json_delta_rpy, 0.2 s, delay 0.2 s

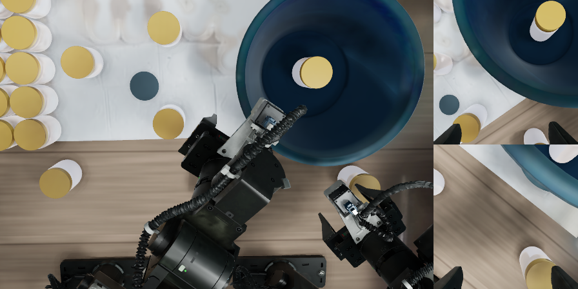R 203 -253 170, 33 27 -90, 64 -77 0, 75. L 333 -64 231, 41 -22 -88, -55 -83 -5, 74. Camera 431 -17 855, -18 -3 -98, 0 -100 3

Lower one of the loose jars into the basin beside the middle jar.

{"right": {"position": {"x": -3.1, "y": 23.0, "z": 0.4}, "rotation": {"roll": -0.9, "pitch": 1.5, "yaw": -1.9}}, "left": {"position": {"x": -13.0, "y": 25.9, "z": -4.9}, "rotation": {"roll": -0.3, "pitch": -0.3, "yaw": 1.6}}}
